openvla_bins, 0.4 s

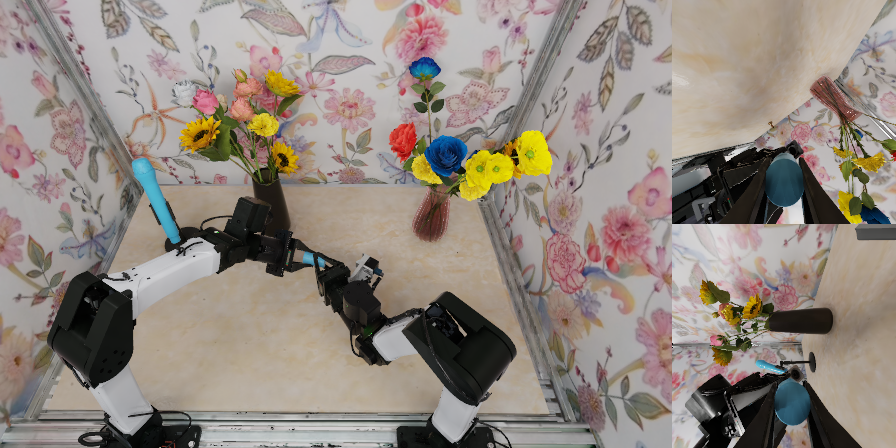R -39 87 856, -50 -64 59, 2 67 75, 29. L -63 81 859, 79 22 58, 21 -97 9, 28. Camera 870, 0 -65 -76

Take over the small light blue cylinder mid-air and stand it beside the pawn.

128 128 128 128 127 127 1 128 128 128 128 129 129 163
